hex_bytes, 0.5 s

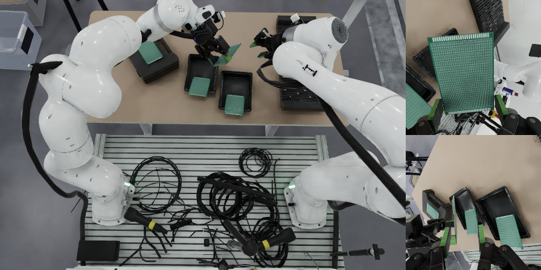R 196 899 665, -48 78 41, 63 63 -46, 41. L 71 972 662, 59 69 -42, 60 -72 -34, 80. Camera 1148, 0 94 35, 100 1 0

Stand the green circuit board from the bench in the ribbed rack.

7F77F192182E7F68A07EC913957900767773926637
